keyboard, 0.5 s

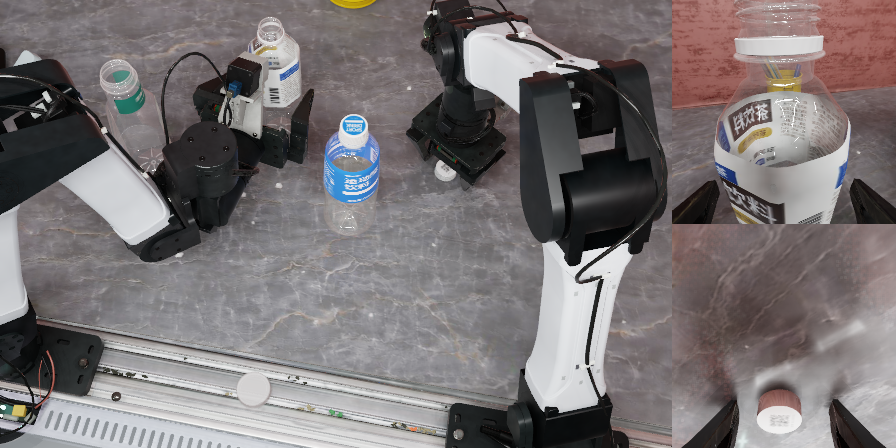R 155 834 494, 0 100 -2, 72 -1 -70, 60. L -74 734 548, 35 8 93, 94 3 -35, 90. Camera 847, 1 90 44, 100 -1 0

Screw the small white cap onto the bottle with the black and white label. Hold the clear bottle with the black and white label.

R> f1 s1 L> r2 l1
